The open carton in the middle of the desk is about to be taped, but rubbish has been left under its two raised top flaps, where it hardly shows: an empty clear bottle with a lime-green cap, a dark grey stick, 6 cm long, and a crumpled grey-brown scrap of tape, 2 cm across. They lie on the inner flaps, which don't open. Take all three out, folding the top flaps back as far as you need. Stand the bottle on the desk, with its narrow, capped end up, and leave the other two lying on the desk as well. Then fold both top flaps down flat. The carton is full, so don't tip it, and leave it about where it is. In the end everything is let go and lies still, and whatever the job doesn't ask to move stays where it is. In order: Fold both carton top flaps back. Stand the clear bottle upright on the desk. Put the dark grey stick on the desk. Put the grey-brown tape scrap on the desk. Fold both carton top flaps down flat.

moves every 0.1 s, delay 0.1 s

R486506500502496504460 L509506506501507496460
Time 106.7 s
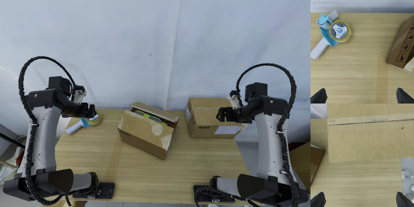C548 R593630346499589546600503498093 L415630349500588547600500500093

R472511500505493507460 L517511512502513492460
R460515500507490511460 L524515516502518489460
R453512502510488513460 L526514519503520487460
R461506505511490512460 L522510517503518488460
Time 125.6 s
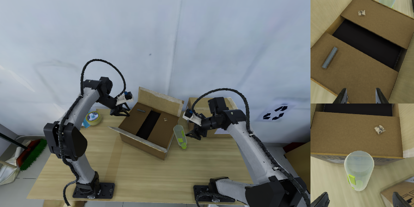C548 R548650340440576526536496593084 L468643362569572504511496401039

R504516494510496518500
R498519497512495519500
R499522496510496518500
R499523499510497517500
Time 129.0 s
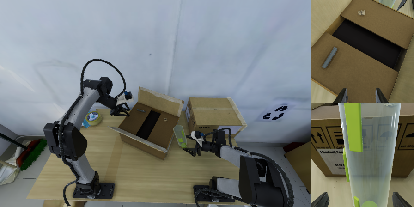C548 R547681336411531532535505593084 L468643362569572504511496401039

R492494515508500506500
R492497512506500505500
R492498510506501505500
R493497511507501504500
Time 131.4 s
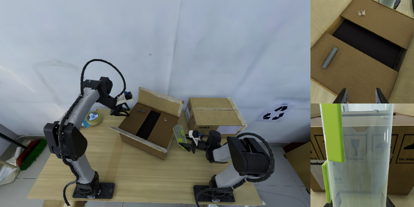C548 R542682341408517535536501593053 L468643362569572504511496401039

R518471495501506492490 L518510526502504503500
R523478493499510486490 L522512534503504504500
R526493488494512482490 L523513539504503505500
R527505486489514480490 L523513539504503506500
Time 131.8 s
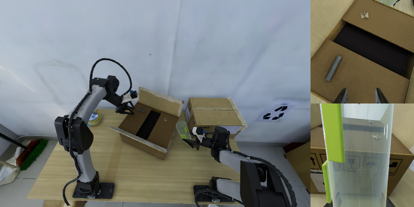C548 R547669342412521543541488590053 L474646369568573500505495400039

R520513487488510486490 L514509528503501505500
R519512486489508484490 L511512525503502506500
R521508488491508481490 L510516523502502506500
R525500490495509477490 L509521521503503506500
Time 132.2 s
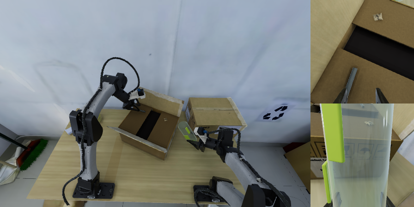C548 R554670340423539550549486586053 L481650378566575500501499400039

R527496490497509475490 L505527513502503506500
R526499489496508474490 L500520507502502505500
R526502489494507473490 L497511507503501504500
R525501490495506473490 L497506508503500503500
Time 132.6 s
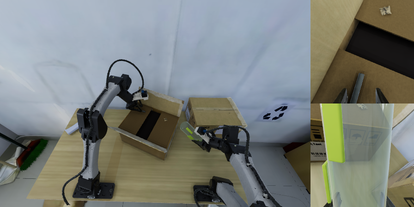C548 R561668339439556556551473582053 L483656381563578497498497400039

R526500490495505473490 L498505507503500502500
R524500491496503472490 L498505507503500502500
R524499492496503472490 L498505507503500502500
R523498493496502472490 L498504505
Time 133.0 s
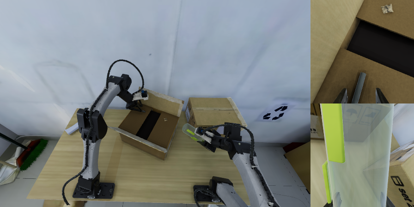C548 R568667337459572556546462581053 L483656381562578498498499400039

R524497493497502471490 L499504504
R524496494497501471490 L499503502
R525496495497501471490 L500502501
R525496496497501471490
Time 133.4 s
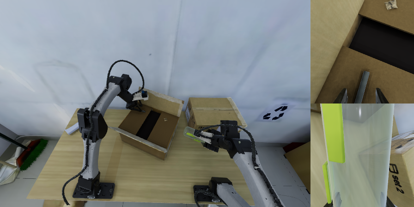C548 R573667336480582554532453582053 L482657383561579499498500400039

R524495497498501471490
R524496497497500471490
R524495497497500471490
R524494498498500472490
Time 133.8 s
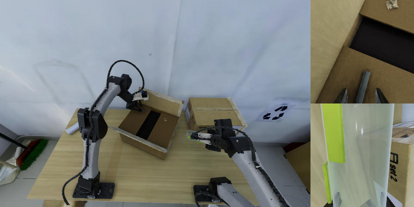C548 R578666335502586552516449584053 L482657383561579499498501400039

R523493498498499472490
R523493499498499471490
R522492499498498471490
R521492500499498471490
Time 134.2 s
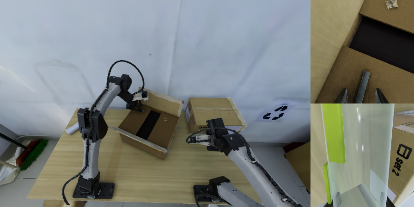C548 R583667334524584548498451587053 L482657383561579499498500400039

R521492500499498471490
R521494499498498471490
R521496498497498471490
R520498496496498470490
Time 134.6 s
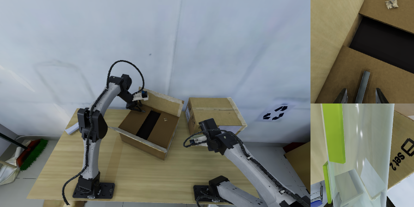C548 R585666335540577549482454587053 L482657383561579499498500400039

R519499496495497470490
R519499496495497469490
R519498496496497469490
R517498497497497469490
